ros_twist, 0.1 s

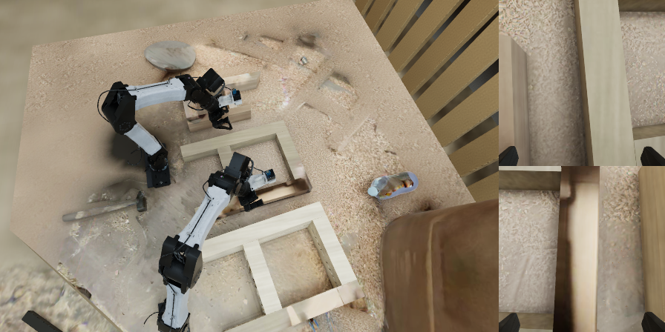R 354 52 128, 52 6 -85, 10 -100 -1, 94. L 318 390 125, 51 -13 -85, -4 -99 13, 94. Camera 242 -306 1106, 10 43 -90, 97 -23 0

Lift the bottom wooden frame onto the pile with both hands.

right_twist: {linear: {x: 0.004, y: 0.022, z: -0.047}, angular: {x: 0.02, y: -0.02, z: -0.02}}
right_gripper: {position: 0.095}
left_twist: {linear: {x: 0.016, y: -0.122, z: -0.028}, angular: {x: 0.00, y: -0.16, z: -0.01}}
left_gripper: {position: 0.095}
